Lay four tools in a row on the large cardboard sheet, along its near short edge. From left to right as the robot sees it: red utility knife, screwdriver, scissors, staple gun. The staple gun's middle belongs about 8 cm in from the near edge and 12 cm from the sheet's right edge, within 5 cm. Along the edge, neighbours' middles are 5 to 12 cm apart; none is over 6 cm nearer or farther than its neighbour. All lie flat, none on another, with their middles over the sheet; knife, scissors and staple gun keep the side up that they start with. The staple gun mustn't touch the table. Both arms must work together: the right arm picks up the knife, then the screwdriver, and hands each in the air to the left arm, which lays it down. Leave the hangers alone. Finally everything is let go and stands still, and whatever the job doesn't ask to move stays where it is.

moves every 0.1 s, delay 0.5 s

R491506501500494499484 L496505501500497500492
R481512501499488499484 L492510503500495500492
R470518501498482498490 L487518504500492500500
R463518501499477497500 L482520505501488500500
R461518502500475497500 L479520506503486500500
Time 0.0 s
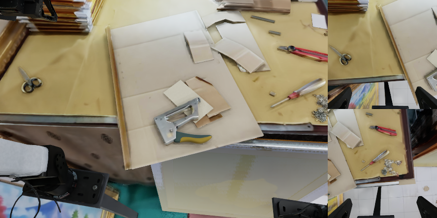C558 R601564322506589545599499487095 L425567350506589545599500486095

R462519503501474497500 L478518507504485501500
R462519504501474497500 L477517508505485501500
R460519504501473498500 L477517509505485501500
R459518504501473498500 L477517509504485501500
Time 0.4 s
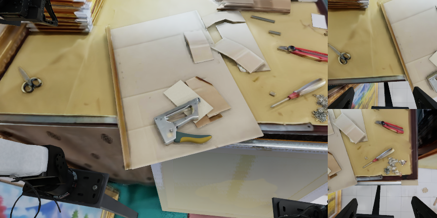C558 R593571322501591542600498501078 L422573351504590543600500491087

R459518503501473498500 L477517509504485501500
R459519503501473499500 L477517509504485501500
R460520503501474499500 L477519509504485501500
R459521503500474499500 L476520509504485501500
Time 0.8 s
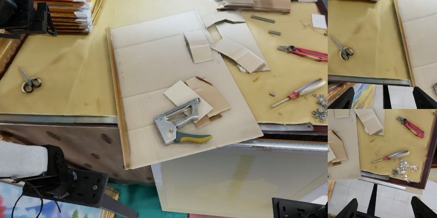C558 R581578323493592539596495527078 L416581352498590543600500504087

R459522504499473499500 L476520509504484501500
R458523504498473499500 L476521510504484501500
R459524503498473499500 L476522510503484501500
R458524502498473499500 L476524510502484501500
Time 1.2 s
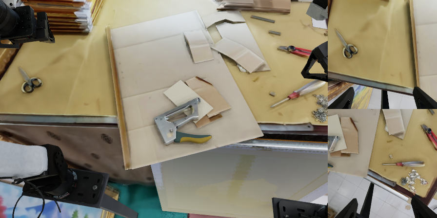C558 R568585323486592535585493552078 L410588354492590543599501517087

R458524501498473499500 L475524509502484501500
R458524501498473499500 L475524509502484501500
R458524500498473499500 L475524508502484501500
R458524500498473500500 L475524508502484501500
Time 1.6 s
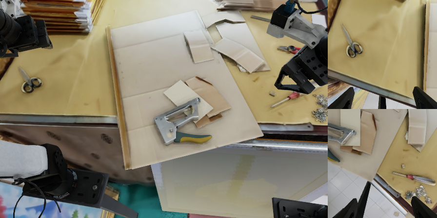C558 R556593324480594529568492573078 L405595356486589544595501530087

R458523499497472500500 L475524507502484501500
R457522500497472500500 L475524507502484501500
R456520500498472500500 L475525507502484501500
R455516502499472501500 L476525507502484501500
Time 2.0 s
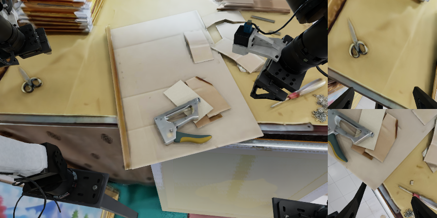C558 R544600325476595521546492588078 L399603358480589541591501542087

R455514502499472501500 L476526506502484502500
R455514502498472500500 L476526505502484502500
R456515500497472500500 L476525504502484502500
R469510497497480500500 L481517503502487502500
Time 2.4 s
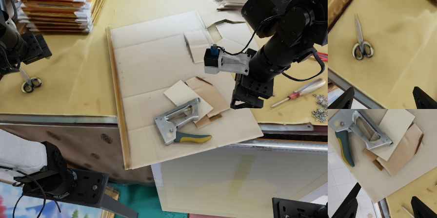C558 R532610325476596510521495598078 L393611360474589539584501554087

R474509495496482500500 L483515502502488502500
R477507494496483500500 L484514501502489501500
R475508495496483500500 L484517500501489501500
R481508491495486499500 L487516498499491501500
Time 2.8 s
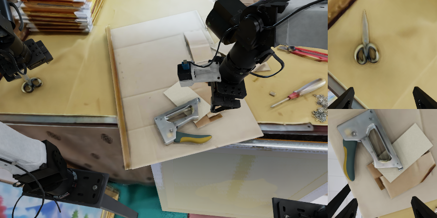C558 R518616327476597503495495600078 L387620362469588535577501564087

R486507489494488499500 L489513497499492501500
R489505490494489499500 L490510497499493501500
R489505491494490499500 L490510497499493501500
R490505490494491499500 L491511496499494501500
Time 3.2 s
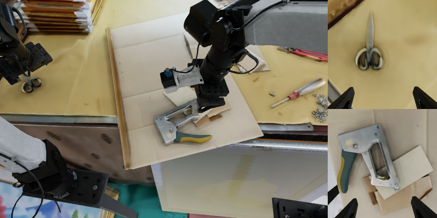C558 R510619328475597501479494598078 L383624363466587534571500571087

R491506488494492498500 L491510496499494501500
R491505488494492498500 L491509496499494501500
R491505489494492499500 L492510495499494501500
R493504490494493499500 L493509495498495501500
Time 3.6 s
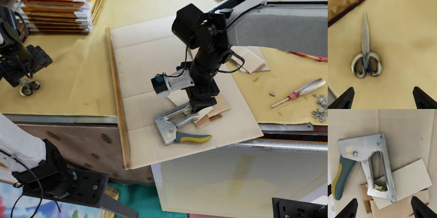C558 R506621329476597498469495595078 L382626364464587533567500574087

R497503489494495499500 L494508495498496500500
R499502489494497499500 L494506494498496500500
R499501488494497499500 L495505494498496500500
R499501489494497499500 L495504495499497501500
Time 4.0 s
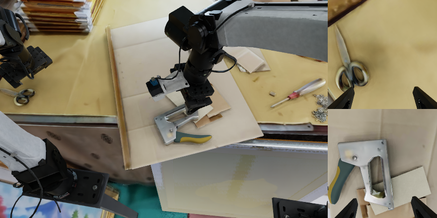C558 R503622329477597496463495593078 L381628364463587532565500576087

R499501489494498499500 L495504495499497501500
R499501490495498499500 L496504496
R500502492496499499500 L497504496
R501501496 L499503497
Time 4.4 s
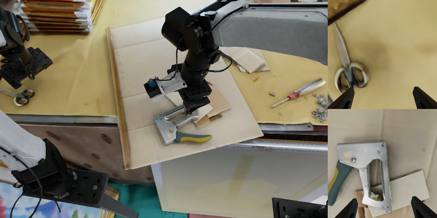C558 R502623329478597496462495592078 L380629364462587532564500577087

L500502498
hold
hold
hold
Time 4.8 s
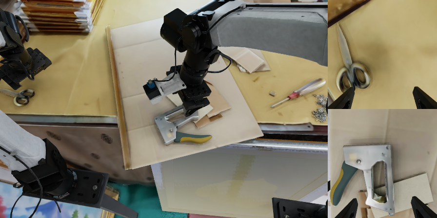C558 R502623326478597491460500592078 L379629363461587531563501578087

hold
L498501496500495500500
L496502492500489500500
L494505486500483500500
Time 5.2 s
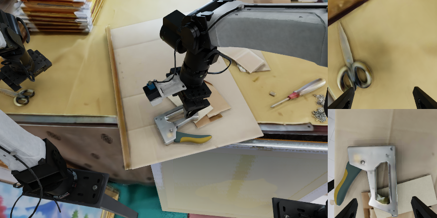C558 R502623325479597489459501591078 L379630363461587530562501578087

L493507482499479499500
L495507484498483499500
L496507484498483499500
L496505485498484499500
L496504485498484500500
L497503487498487500500
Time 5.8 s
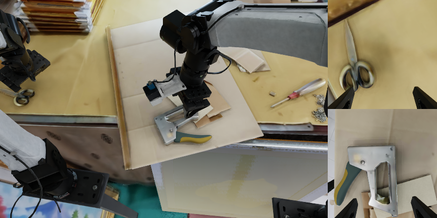C558 R502623325479597489459501591078 L377630361457586526552500586087

L496502489498488500500
L496501489498488500500
L496502489498488500500
L495500490499489500500
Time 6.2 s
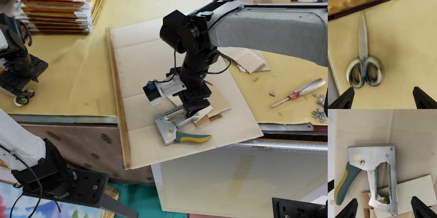C558 R502623325479597489459501591078 L376632357454587519538500593087

L496498494499492500500
L497497497499495500500
L498497499
L499496500
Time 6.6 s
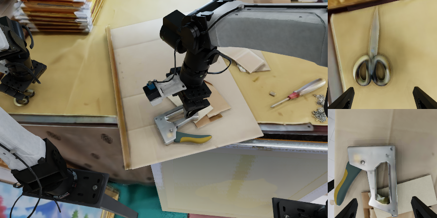C558 R502623325479597489459501591078 L376634354452587512527501596087

L499496500
L499496500
L500498500
hold
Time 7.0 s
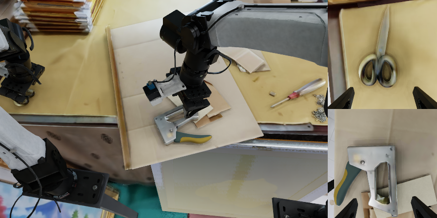C558 R502623326479597490459501591078 L375634352452587510521501598087

hold
hold
hold
hold
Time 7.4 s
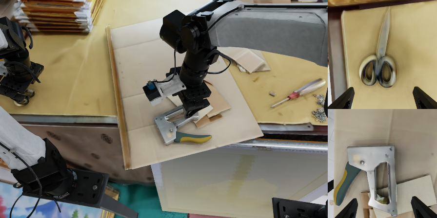C558 R502623326479597490459501591078 L374633353451587509520501598087

R499509499 L495508497
R498518498500498500500 L491516494
R499526497 L488522494
R501532494499497499500 L489524495
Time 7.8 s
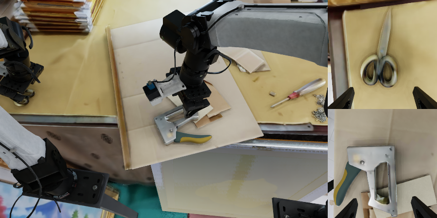C558 R502623326479597490459501591078 L375633352452587508520502598087

R500529494499497499500 L492520499
R499523495 L494515502
R498518496 L496513502
R499516494 L497512501
R500514494 L499511500
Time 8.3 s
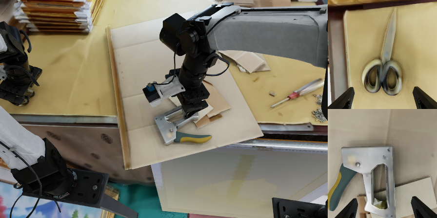C558 R501628326478597490459500591078 L371638350451587506517503598087

R500514493 L501508499
R501514493 L502507498
R501514493 L503506497
R502512493 L503507497
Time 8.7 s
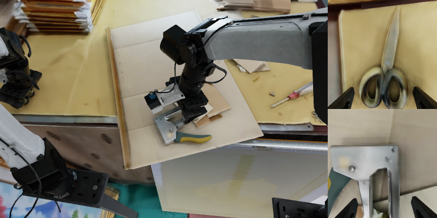C558 R501633326478597491458499591078 L369641351450586507518502598087

R502509493 L504507497
R502507493 L504506497
R502506493 L504506496
R502506493498499499460 L504506496499500498460
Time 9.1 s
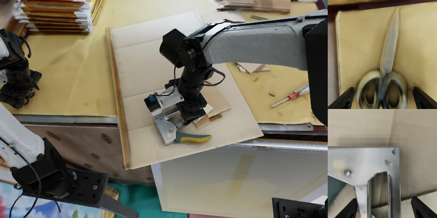C558 R500635326478597491458499591078 L368641352450586508518502598087

R502505494498499499460 L505506496499500497460
R501503498500499499460 L505506496499500497460
R501503499500500499460 L505505496499500497460
R501503499500500500460 L505505497499500497460
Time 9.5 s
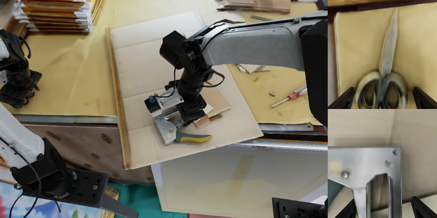C558 R500636326478597491458499591078 L368641352449586509519501598087

R501503499500500500460 L505505496
R501503498 L505503496
R501503498 L505501496
R501503499 L505501496
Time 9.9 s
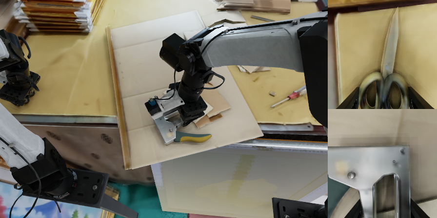C558 R501637324479597489457501590060 L367641352449586509519501598069

R501503499 L505501496
R501503499 L504501497
R501503499 L504501497
R501503498 L504501497
R501503499 L504501497
R501503499 L504501497
R501503498 L504501497
R501492499 L506490498
R501481499 L509480500
R505469500500502499490 L513467502500502498490
R509456502500505500490 L515455506501503500490
R521452505500508500490 L521450509502506502490
R529450509501510503490 L526448512504508503490
R536452514503512505490 L533456508504509503490
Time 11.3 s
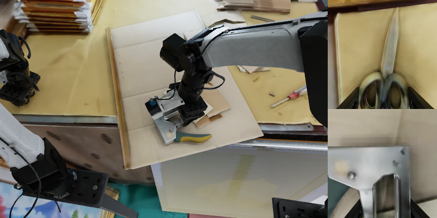C558 R501637324478597489457501590060 L369641351451587508519502598069

R542457516504513506490 L536464504504508503490
R542466513503512505490 L539471501504508503490
R539472511503511505490 L540478497503508503490
R531478510503509505490 L540482495502507504490
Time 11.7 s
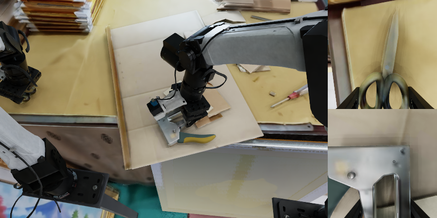C558 R505635324483598487459505591060 L376633351454589508525504597069

R525480511505507506490 L539483496503507504490
R514485511506505507490 L537483496504506505490
R505489510506503507490 L536483495505506505490
R498490509506501507490 L535483495505506505490
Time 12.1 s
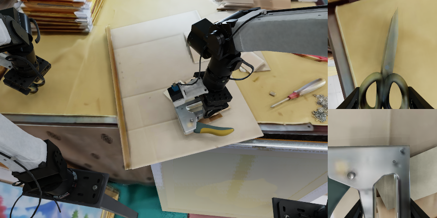C558 R520631328482598489473505596060 L389626351457589515537503593069

R496492509506501506490 L535484496505506505490
R496495508505501505490 L535485496505505505490
R497497507504502504490 L535485496505505505490
R499498507504502502490 L535485494505505505490
